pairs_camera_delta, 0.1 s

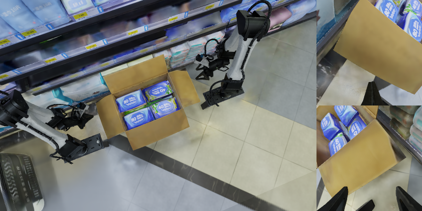R 243 -197 1109, -71 30 63, 14 -82 55, 75. L -406 68 1089, 63 -18 75, 70 55 -46, 0. Camera 1251, 0 -18 -98

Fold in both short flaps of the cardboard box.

R: position x=-1 y=+7 z=-3 rotation rx=+1.7 ry=-1.2 rz=-3.4 grip=+1 | L: position x=+8 y=+1 z=-7 rotation rx=+0.8 ry=+2.8 rz=-0.8
